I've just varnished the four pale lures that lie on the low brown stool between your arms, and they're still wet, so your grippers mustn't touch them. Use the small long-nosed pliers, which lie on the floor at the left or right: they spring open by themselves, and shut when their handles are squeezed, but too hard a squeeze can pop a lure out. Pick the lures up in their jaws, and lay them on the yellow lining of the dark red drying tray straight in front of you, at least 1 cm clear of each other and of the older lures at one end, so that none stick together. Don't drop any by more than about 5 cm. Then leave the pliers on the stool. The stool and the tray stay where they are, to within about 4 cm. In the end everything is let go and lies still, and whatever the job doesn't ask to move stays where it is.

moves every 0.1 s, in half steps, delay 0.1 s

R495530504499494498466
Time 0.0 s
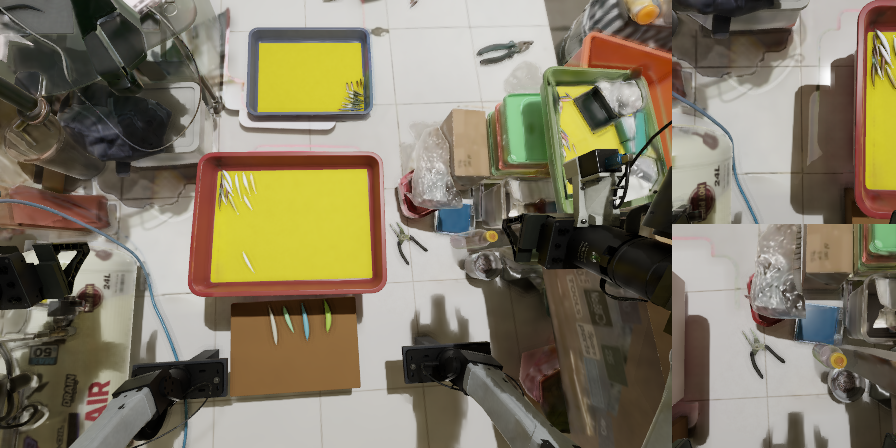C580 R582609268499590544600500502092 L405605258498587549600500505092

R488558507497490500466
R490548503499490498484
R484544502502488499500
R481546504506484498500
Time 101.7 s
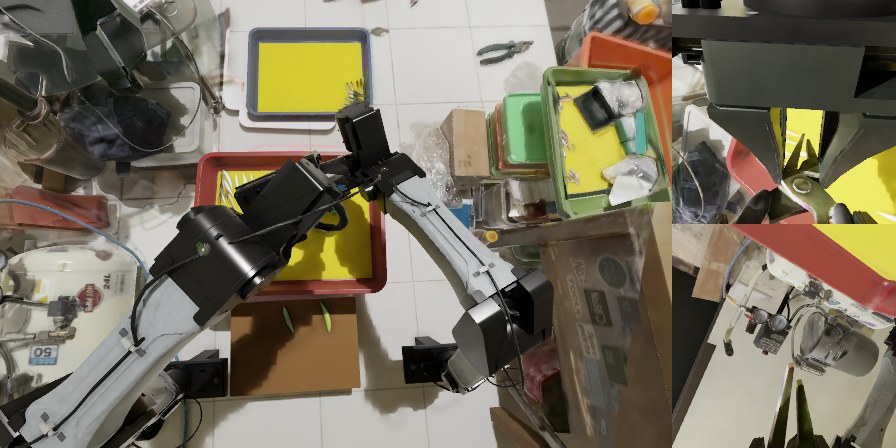C580 R477628283406522473535547419024 L480620282491585553538552423057

hold
hold
R500500500499500498527
R500500500499500498527
R498498501501500502515
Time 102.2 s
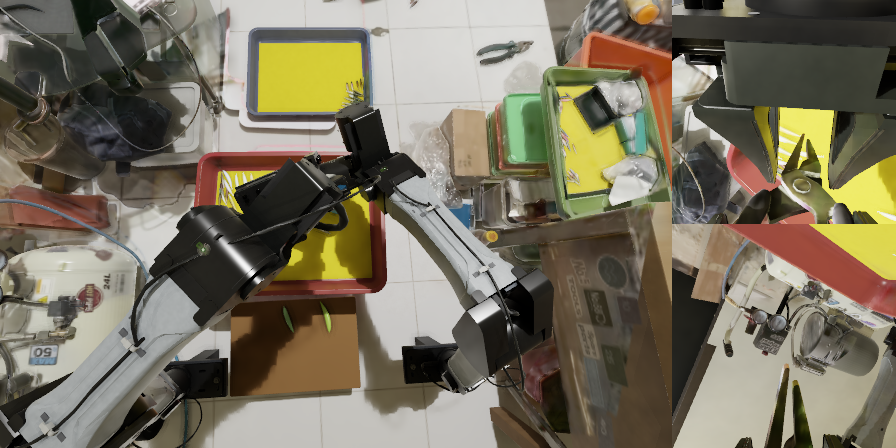C580 R477629283407523473535545418049 L480620282491585553537552423057

R498496504
hold
hold
R526494508
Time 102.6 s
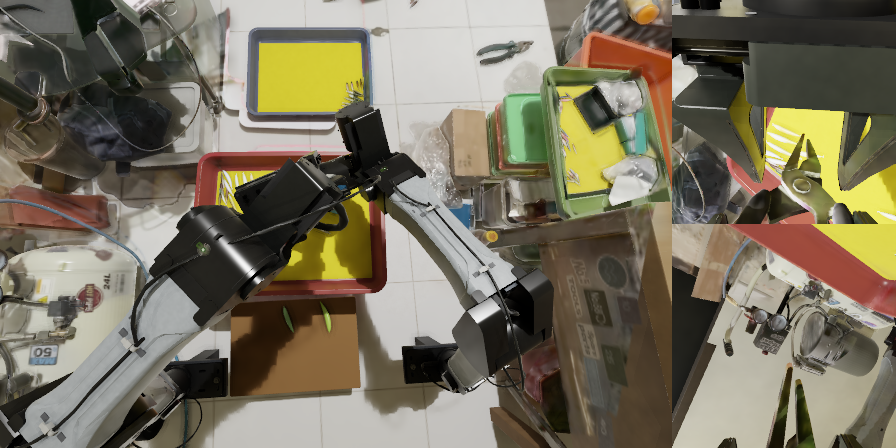C580 R477628283406522473535546418050 L480620282491585553537552423057

R552488517
R574482513505504496540
R584472513518508497540
R580472501522506496521
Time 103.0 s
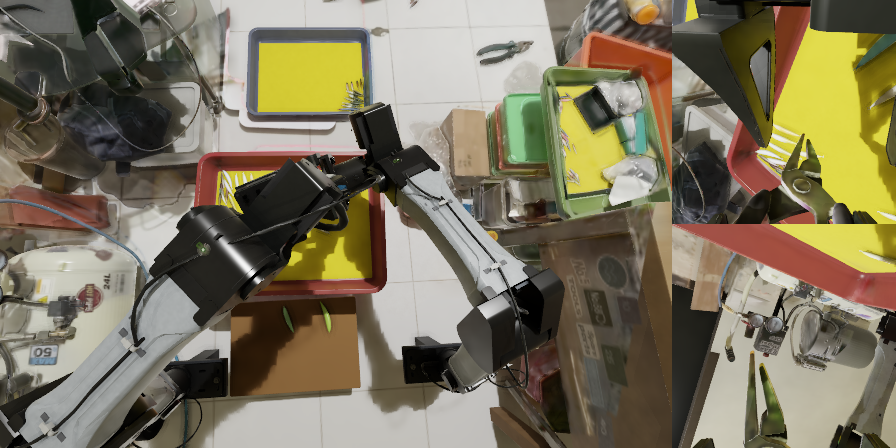C580 R487629283407525472535534413089 L480620282491585553537552423057

R574474483526510491500 L505498486497508500500
R573486474525514484500 L509498471496516501500
R566500469516516478500 L511496465494520502500
R568512465509520471500 L513492451494528502500
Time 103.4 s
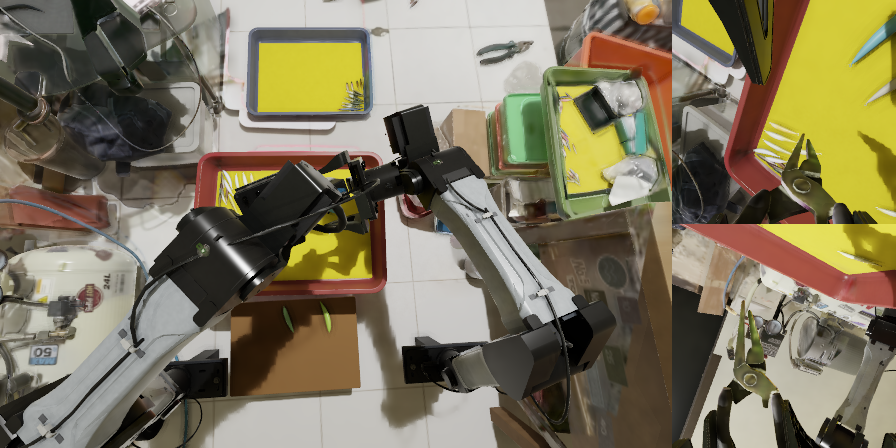C580 R498624278407532480532540414092 L479621280491586551534551421057

R572522462505522466500 L523490436492536503500
R565526467505520469500 L522492439494536502500
R566524469505522469500 L523494436493540500500
R573528464502524466500 L519500434491542502500
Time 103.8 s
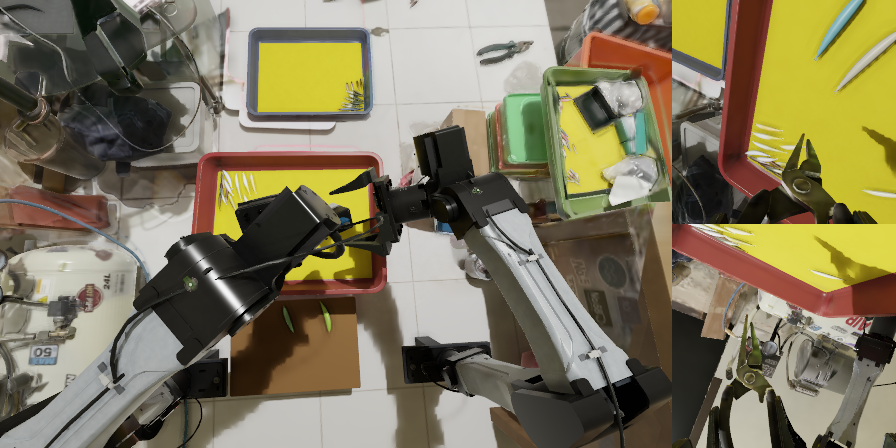C580 R508624271411544490529539413092 L481619271497587549521549415057

R564526468499522468500 L518500440492538503500
R566524469501522467500 L521502437492540503500
R570528464498524464500 L520508433492542503500
R565530470496522468500 L516508441491538502500
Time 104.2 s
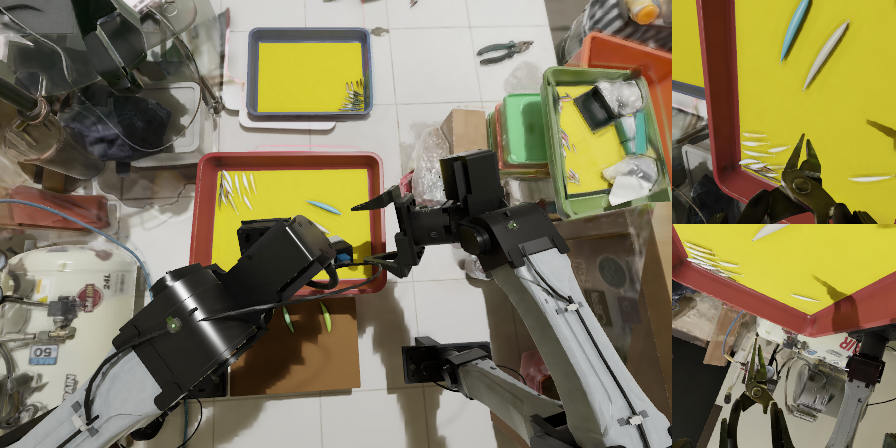C580 R517625263417556498526535410092 L482620262504589546504546411057

R566526469498524467500 L515508439493540500500
R571532465496526464500 L514512435493542500500
R564530468496524468500 L513512441494538502500
R566528469498526467500 L514514438492540503500
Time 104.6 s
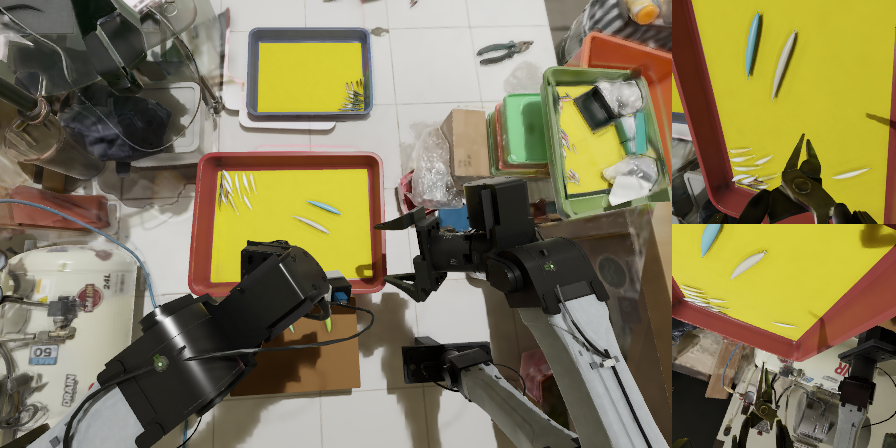C580 R525625257425566505522533408092 L483621254510590542489543410057

R573532461496528464500 L514518435493544500500
R564532468495524466500 L512518442493538500500
R568528468497526465500 L511520437493542500500
R574532463494528462500 L510526433493544500500
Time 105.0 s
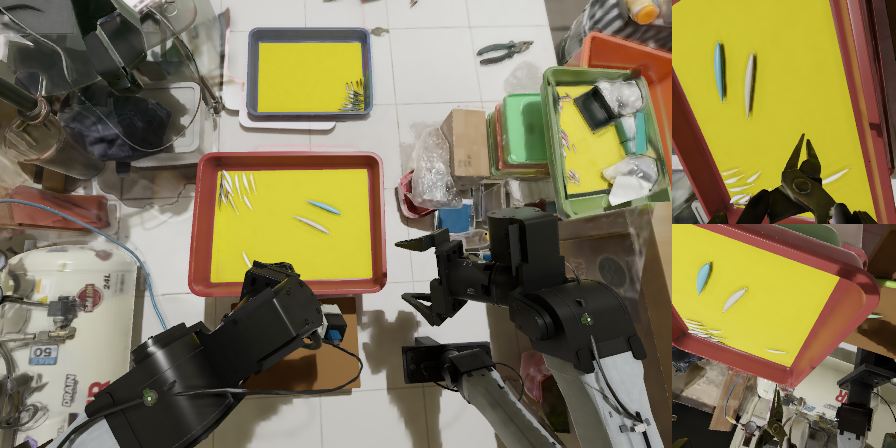C580 R534626249436576514516531406092 L483623245516591537472540413057

R566530469494526468500 L509526441494538502500
R564526475496524468500 L508532437493542500500
R564530473494524468500 L509538431493548500500
R550528481494520475500 L505552422491554502500
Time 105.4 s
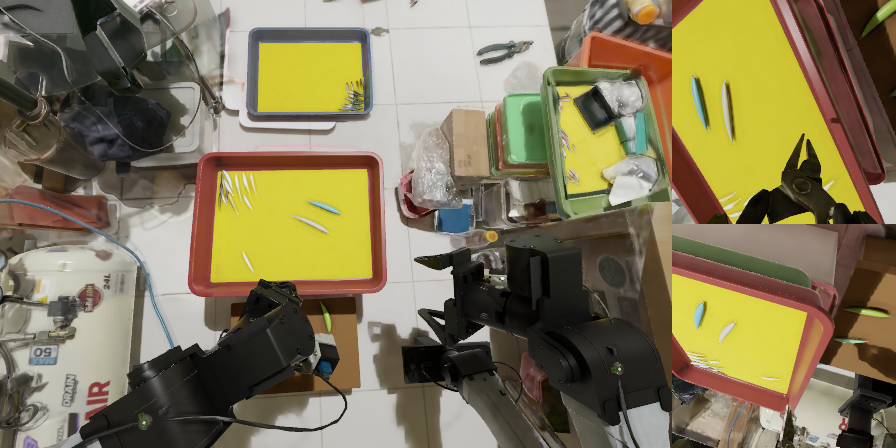C580 R542627242448583519511529405092 L483628236522592531455538419057

R535524494496514481500 L506558421491556502500
R524524502493510488500 L506546441493544500500
R520524503492508489500 L508552447494540502500
R517522503493506490500 L510556453494536499500
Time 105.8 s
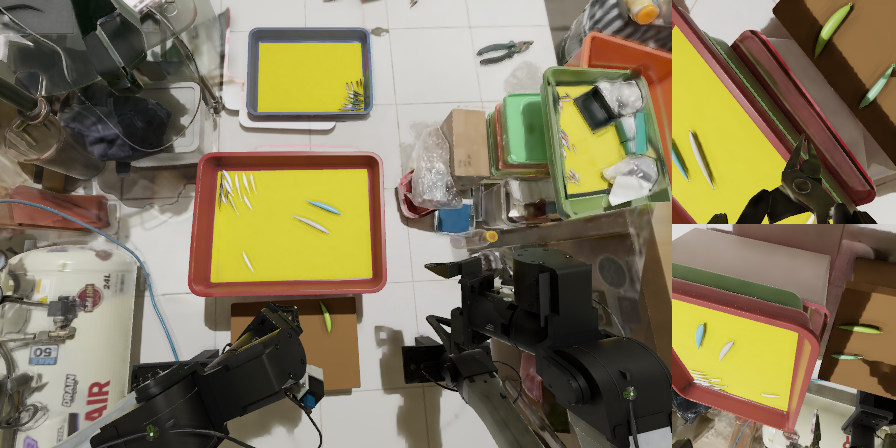C580 R545627241452585522508530405092 L483636228528593524438537430057

R516522501493506490500 L506562451493534500500
R513518501492506493500 L504552458493530500500
R508512501495504496500 L505542466494522499500
R504506502 L508536474494518499500
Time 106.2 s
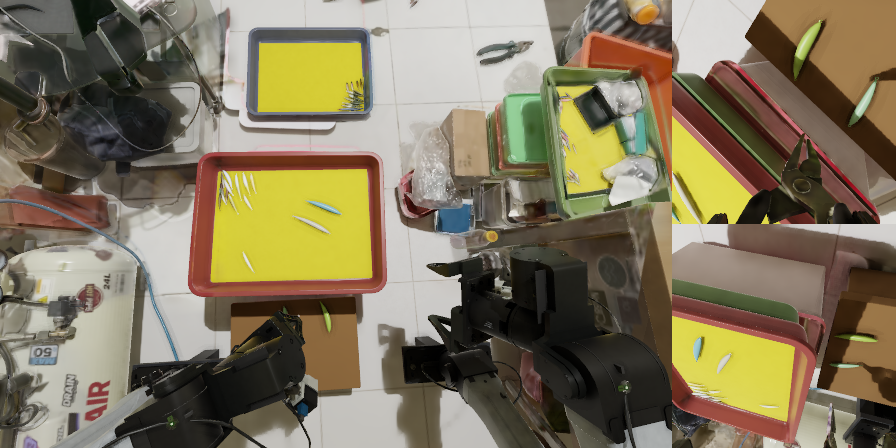C580 R547629242456587521507527404092 L483645223530593520430536438057

L509532478496514501500
L507530480496512501500
L507528482496510501500
L505528484496510501500
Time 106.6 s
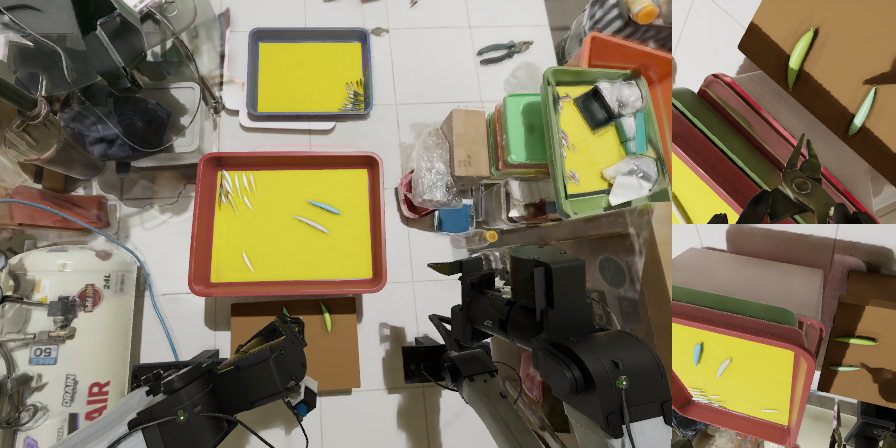C580 R547630242456587521507527404092 L484649223531593519428536440057

L505526484494510499500
L506528481494510499500
L504522482494508502500
L505516484494508502500
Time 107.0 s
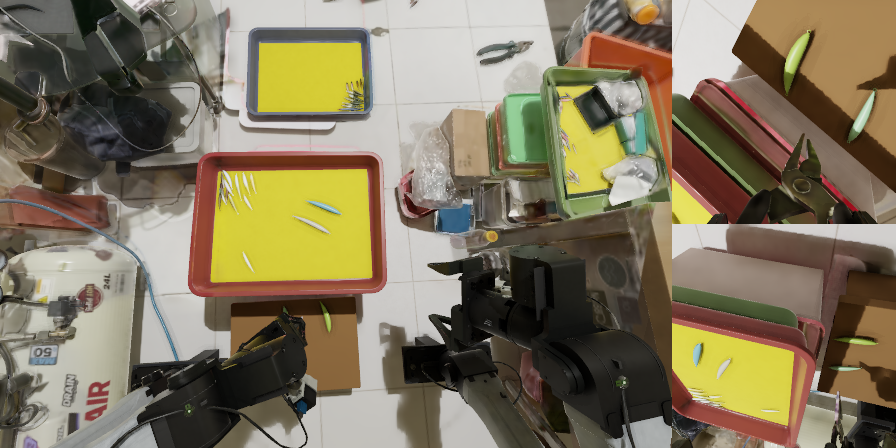C580 R547630242456587521507527404092 L484651222531593519428536441057

L507512485496508501500
L507510485496508501500
L507512485496506501500
L505512486496506501500
L503512488496506501500
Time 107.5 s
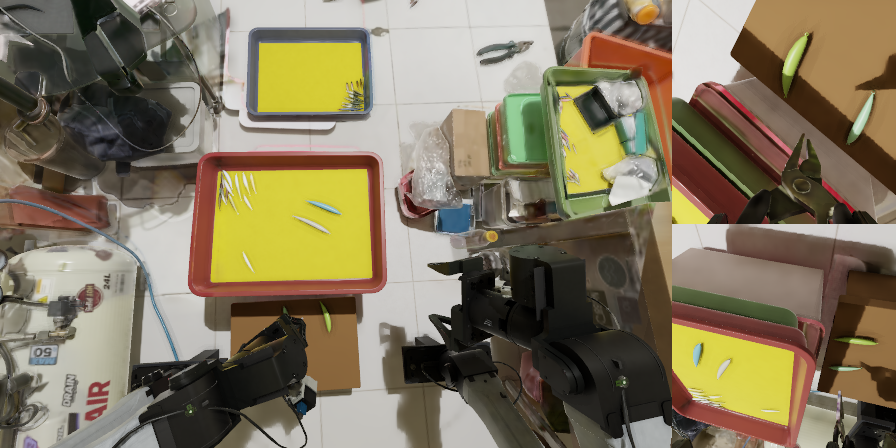C580 R547630242456587521507527404092 L484651222532593518427536442057

L501508492496504501500
L501506494
L500504497
hold
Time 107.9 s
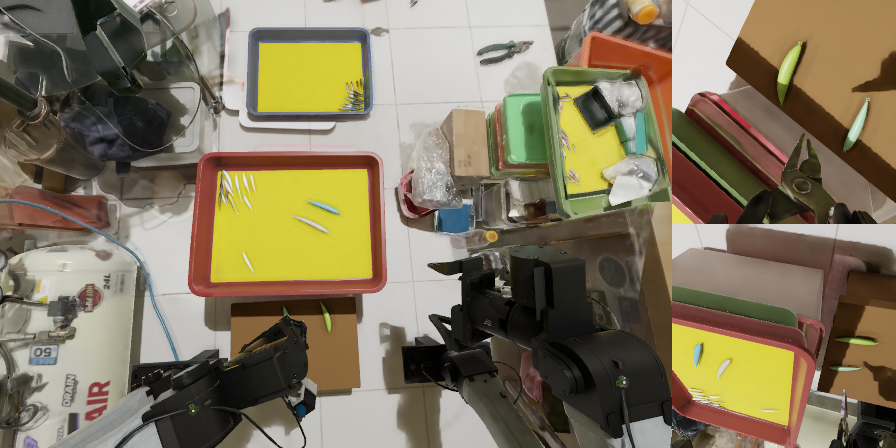C580 R547630242456587521507526404092 L485652220532593515426535443057

hold
hold
hold
L500500500500500500514
L500500500500500500506
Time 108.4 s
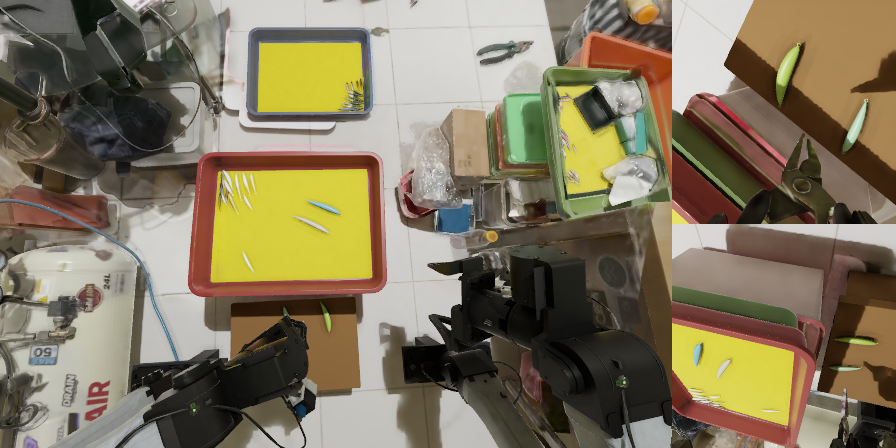C580 R547630242456587521507526404092 L485653220532593515426535443062

hold
hold
hold
hold
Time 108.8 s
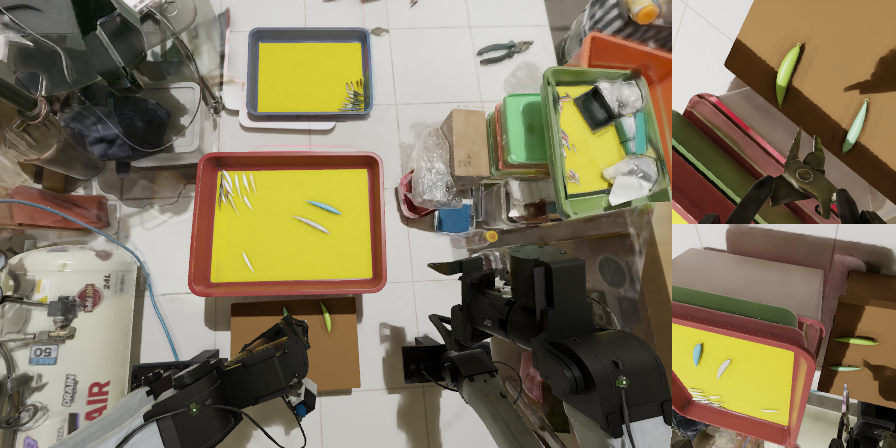C580 R547630242456587521507526404092 L485653220532593515426535443064

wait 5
L503510500504498495500
L506520501510498490500
L504536502517496483500
L504538505522494476500
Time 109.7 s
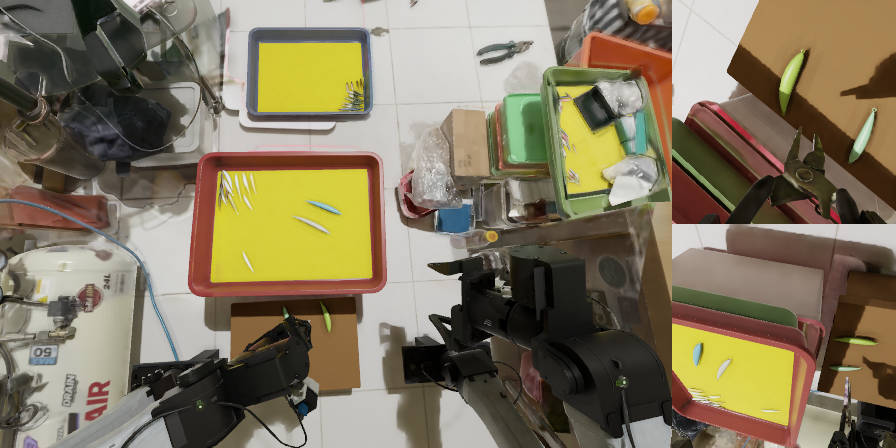C580 R547630242456587521507526404092 L487656220536592517426539445064

L496522508517492483500
L495518511513490488500
L503516515515490487500
L505516514515490487500
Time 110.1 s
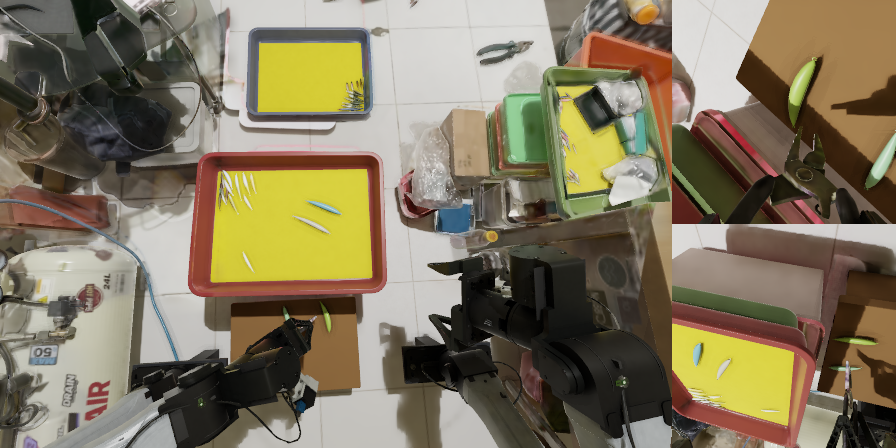C580 R547630242456587521507526404092 L488663220545586524431551449064

L498514511513490491500
L501506514508490494500
L502504516506492495500
L505504516505492496500
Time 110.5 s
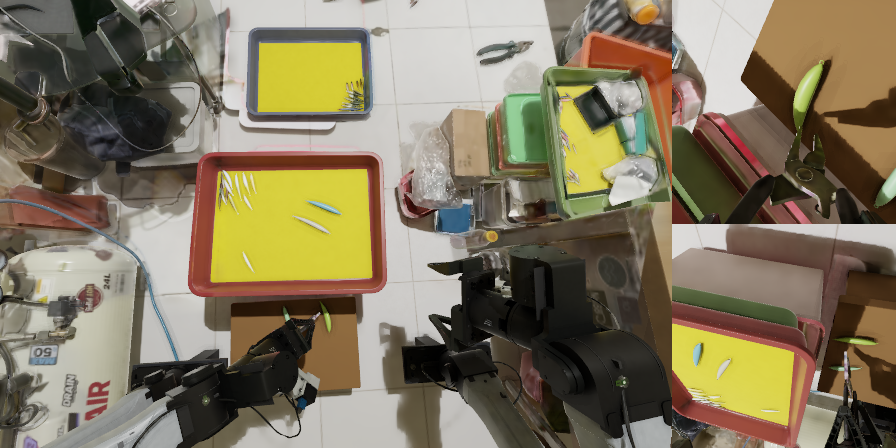C580 R547630242456587521507526404092 L489666220549582529434557451064

L502512516503492500500
L502514516503492500500
L502510516503492500500
L499506516503492500500
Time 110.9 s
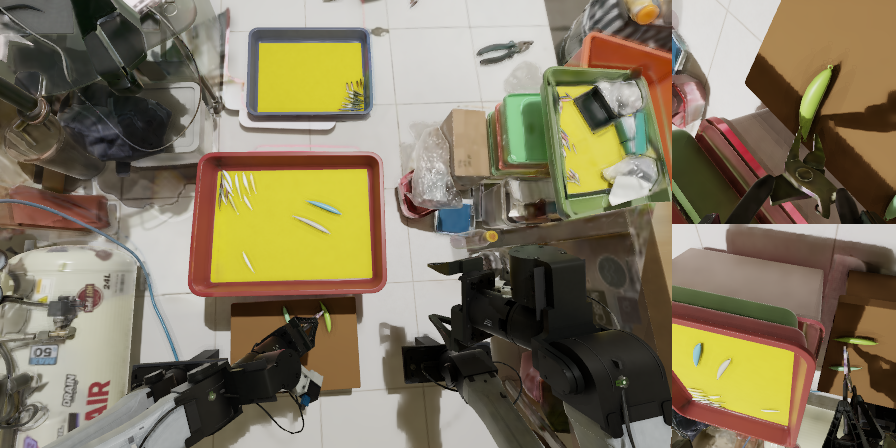C580 R547630242456587521507526404092 L491668221550582529435557451064

L498500514503492500500
L498498514502494499500
L497496512503494498500
L497496512502494499500
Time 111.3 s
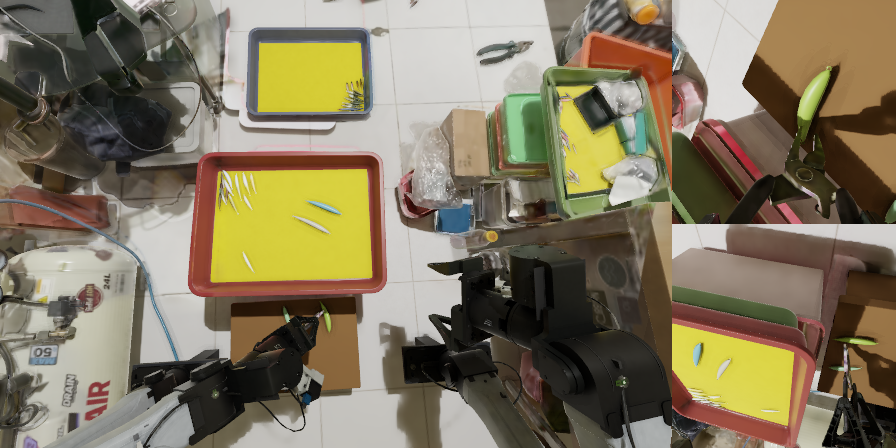C580 R547630242456587521507526404092 L491669221550582529435557451064

L497496510503494500500
L497496510502494499500
L497496510
L499496508
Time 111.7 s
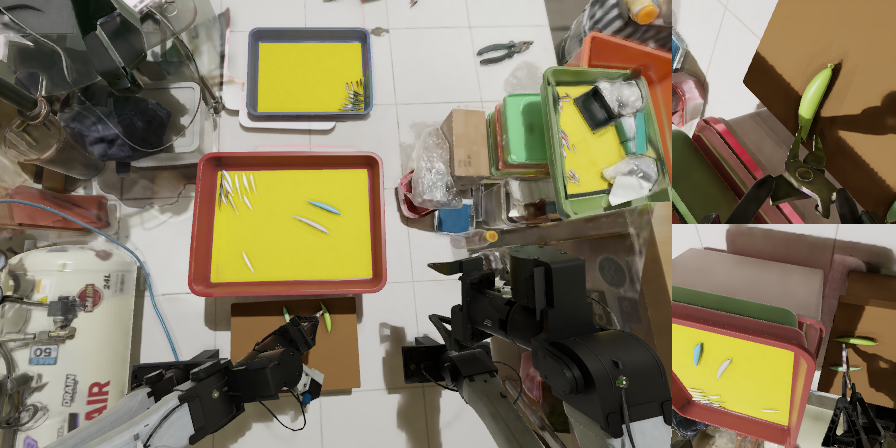C580 R547630242456587521507526404092 L491669221549582530435558450064

L499496506
L501496502
hold
hold
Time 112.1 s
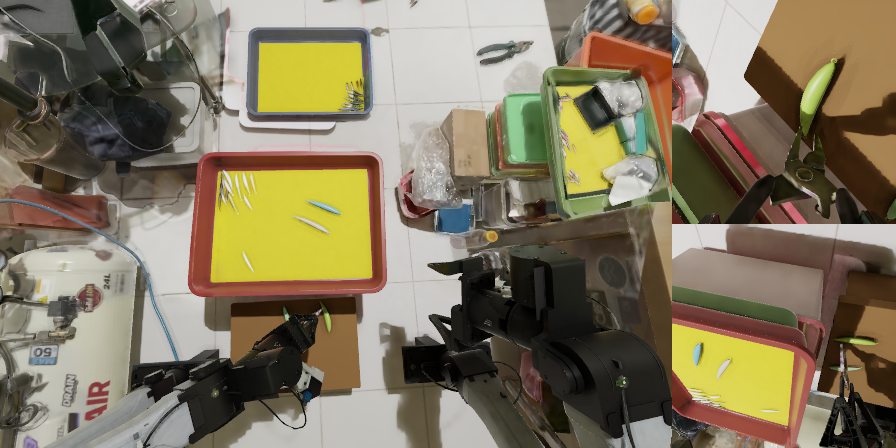C580 R547630242456587521507526404092 L490669222549582531436558449064

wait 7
L501498504503500498500
L502500509
L503506508
L502514506
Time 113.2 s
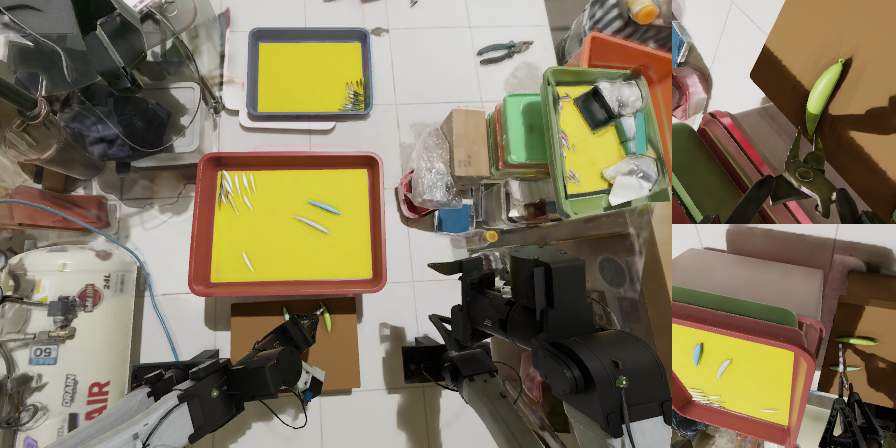C580 R547630242456587521507526404092 L491668223551580532438560449064

L501522504
L498530504
L494532502499502506500
L493532500500502507500
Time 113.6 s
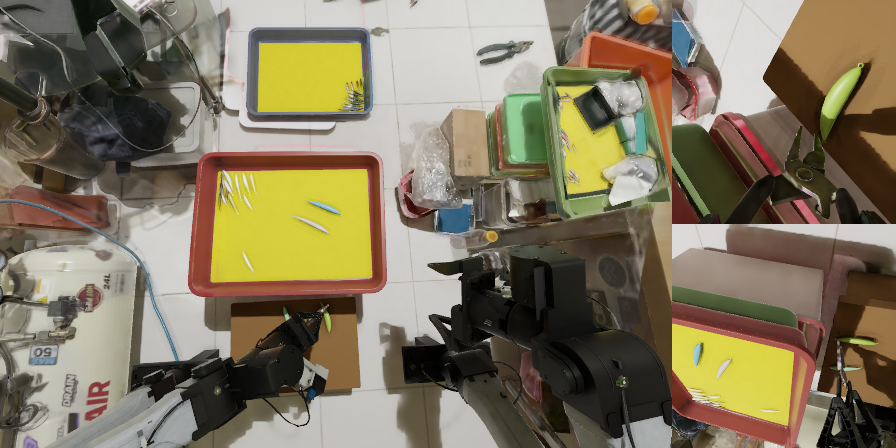C580 R547630242456587521507526404092 L493668224552579533439562450064

L493532500500502507500
L492530499499502508500
L489526498499502508500
L489524498499502508500
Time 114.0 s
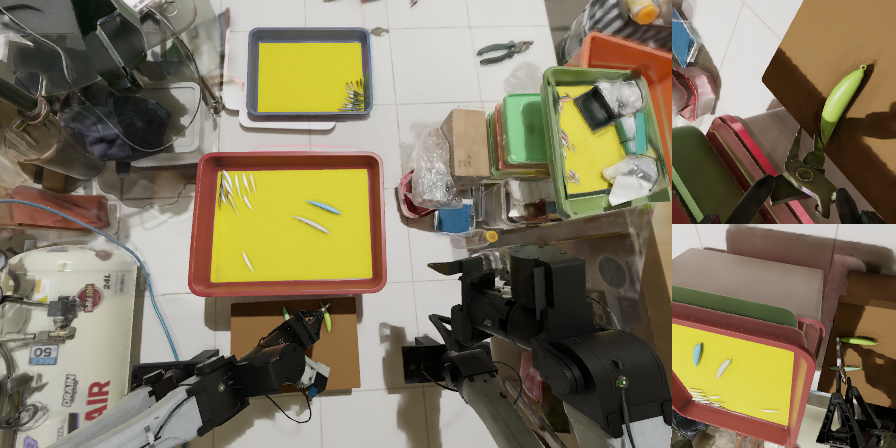C580 R547630242456587521507526404092 L494669224552579533439562450064

L489522498500502507500
L489522498500502507500
L489522498500502507500
L492518499499502506500
L496510501
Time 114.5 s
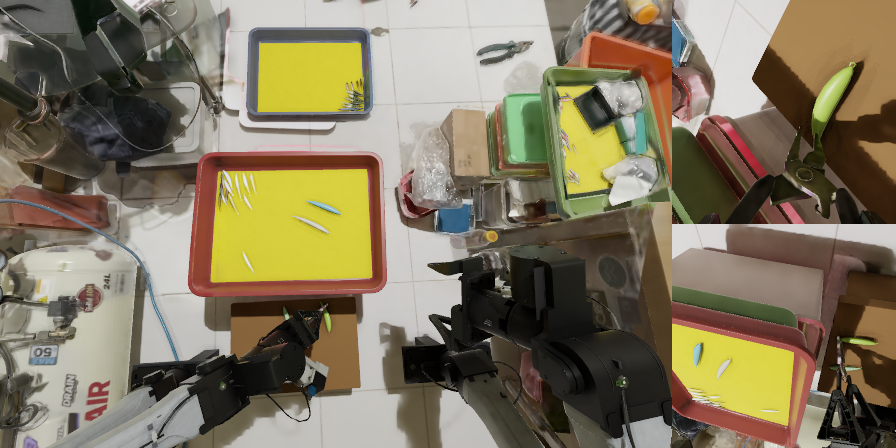C580 R547630242456587521507526404092 L492672224550580532437560450064

L498504501
hold
hold
hold
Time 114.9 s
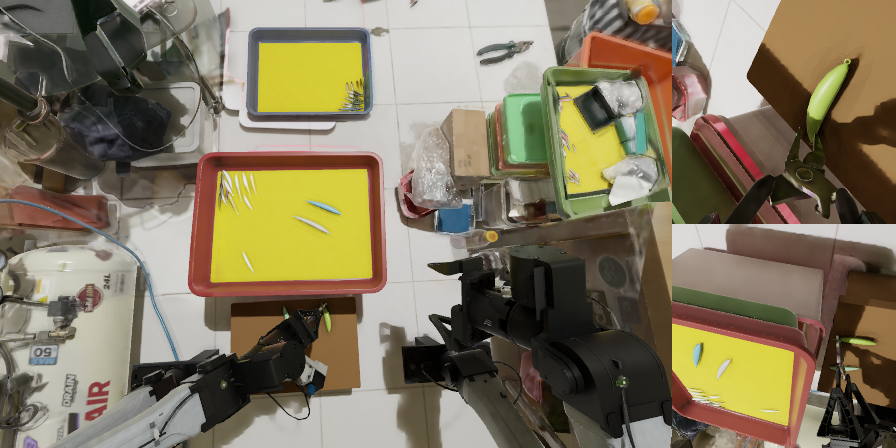C580 R547630242456587521507526404092 L492672224550580533437560450064

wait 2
L501502494
L501504492
L500504493
L501502494
L500500497
L502498496
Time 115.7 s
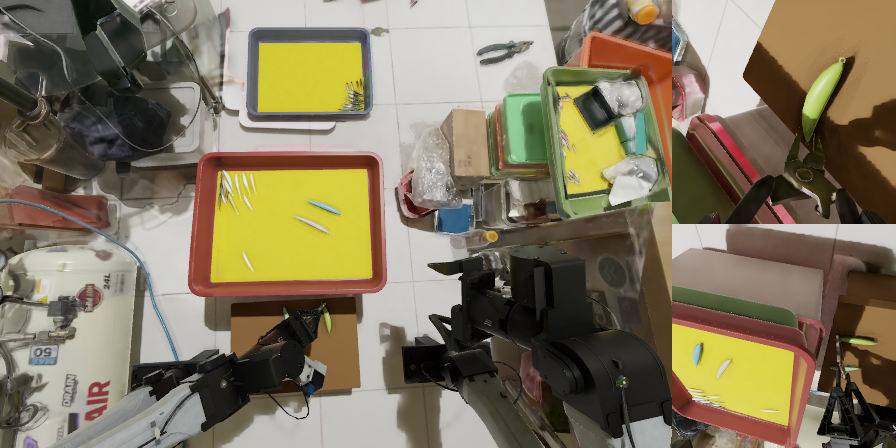C580 R547630242456587521507526404092 L492673224550580533437560450064

L502498496
hold
L504498495
L505500494
L505498494
L503498498
hold
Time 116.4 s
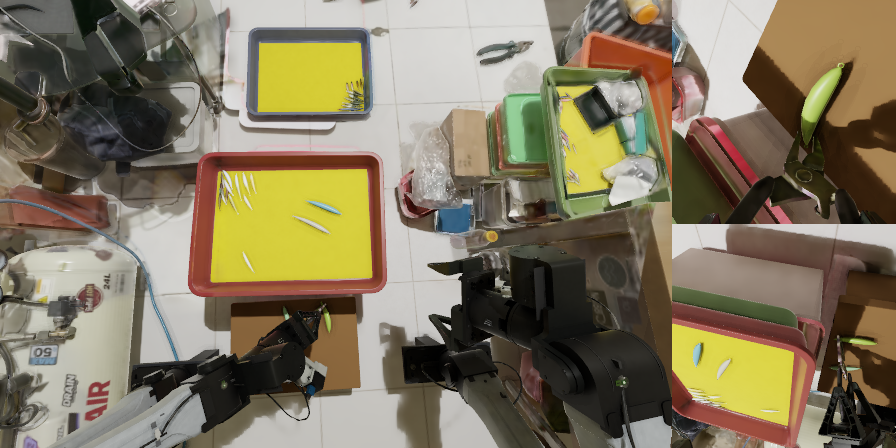C580 R547630242456587521507526404092 L492673223550580532437559450064

hold
hold
L503498500500500500494
L503498500500500500494
hold
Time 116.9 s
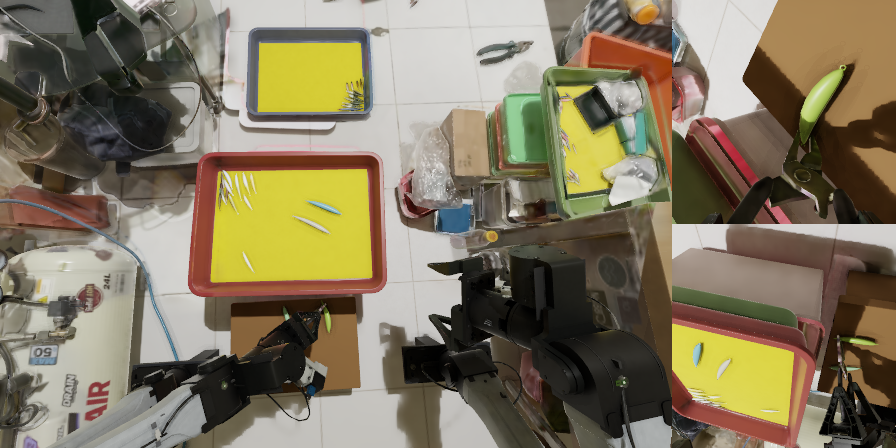C580 R547630242456587521507526404092 L492673223550580532437559450061

hold
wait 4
L503484500
L502468499
L503454500
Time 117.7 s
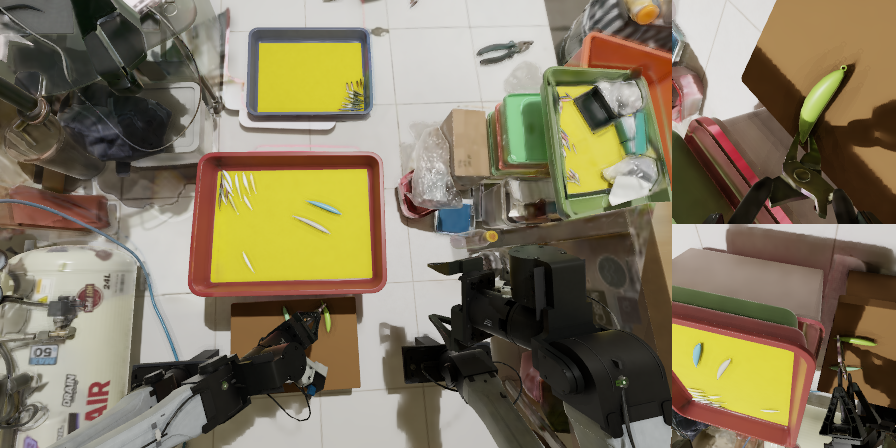C580 R547630242456587521507526404092 L491672223548582532436557449061

L506442501502500493500
L514444505505500489500
L516454505505500486500
L512470503505500489500
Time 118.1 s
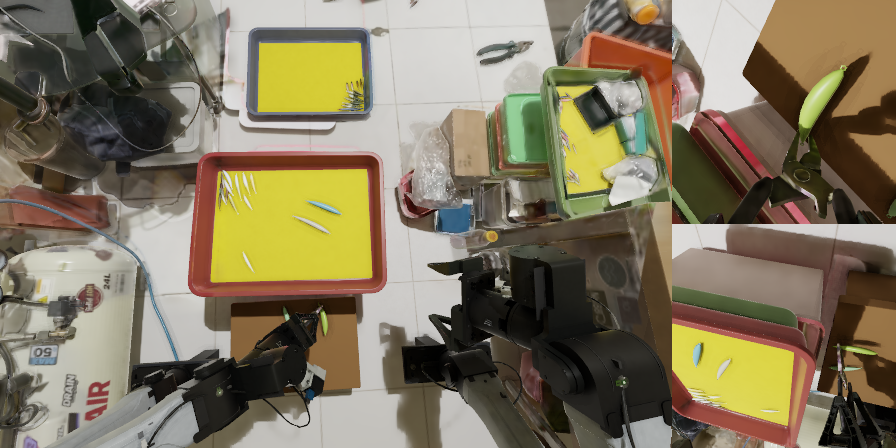C580 R547630242456587521507526404092 L491668223547582531435557449060

L510476503504500492500
L508476504504500492500
L508476504504500492500
L508478504502500493500
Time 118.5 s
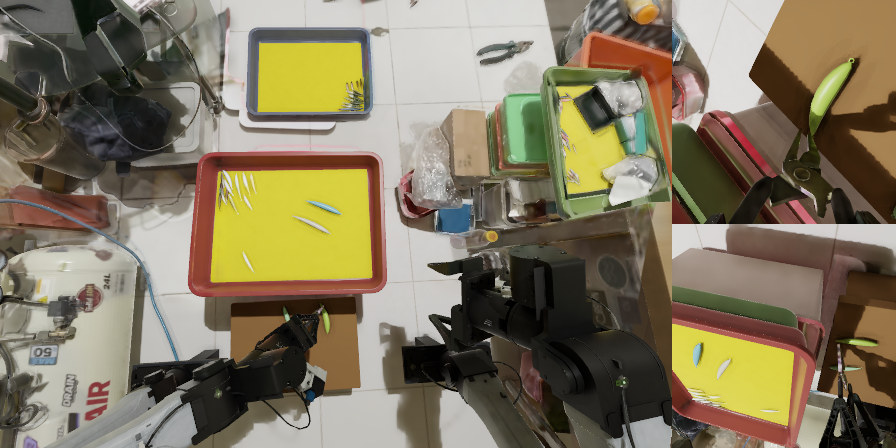C580 R547630242456587521507526404092 L492667223549581532436558449060

L505486504
L504492502
hold
hold
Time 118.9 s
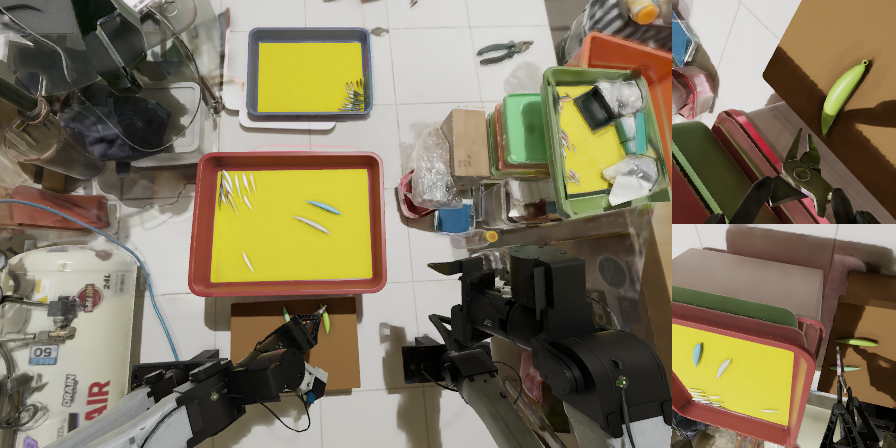C580 R547630242456587521507526404092 L493665223550580532437560450060

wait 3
L490510503
L481518504
L478520501
L473534500
L472544498498502507500
L472546496498502507500
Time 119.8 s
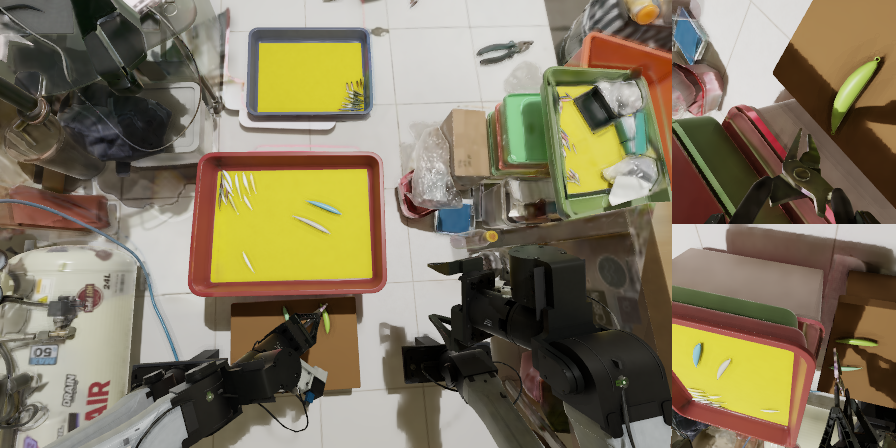C580 R547630242456587521507526404092 L492664224552578534439562450060

L479546495498504507500
L484546495496504508500
L484544495494502509500
L482550493493502510500
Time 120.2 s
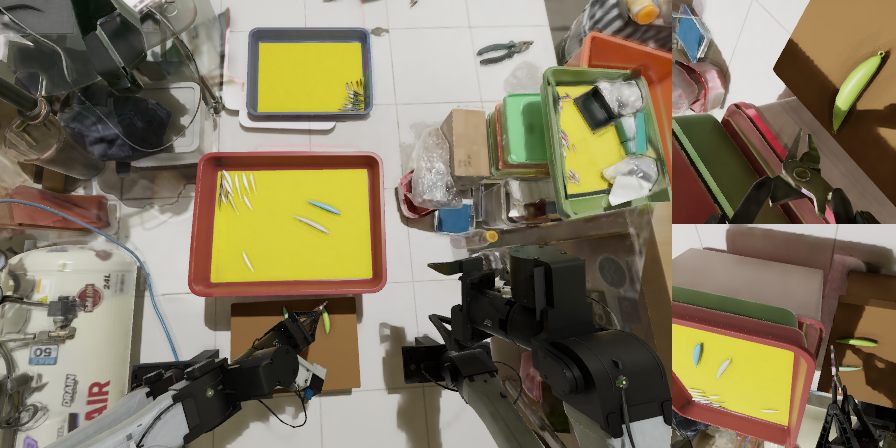C580 R547630242456587521507526404092 L492666225553577535440563451060

L484548495494502509500
L482546493494502509500
L478546491493502510500
L477544489493502510500
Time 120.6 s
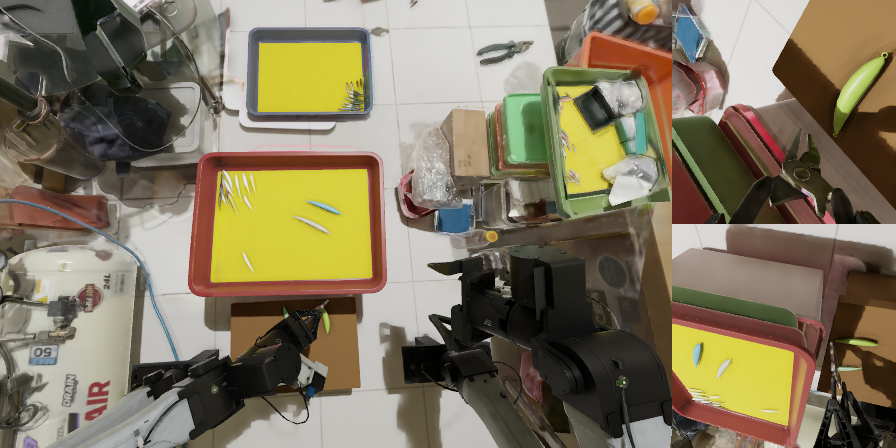C580 R547630242456587521507526404092 L493667226553577535440563451060

L477542489494504509500
L479542488494504509500
L479540488494504509500
L483532490494502509500
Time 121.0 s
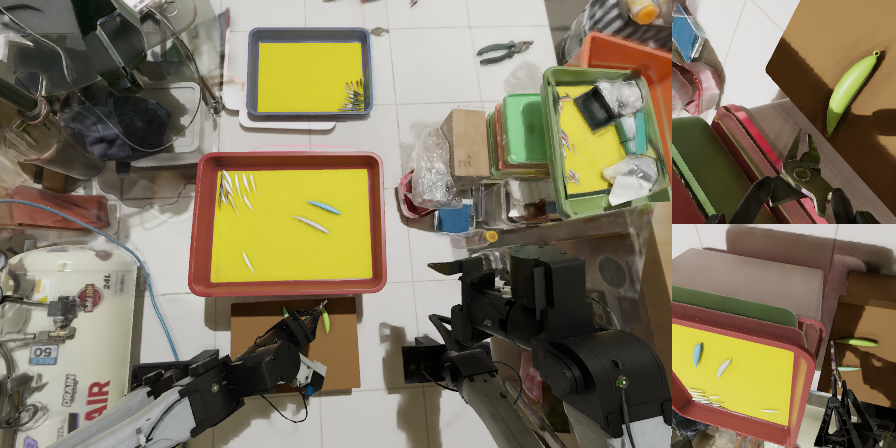C580 R547630242456587521507526404092 L491670225552579534438561451060

L491516494
L496506498
L497504500
L497504500
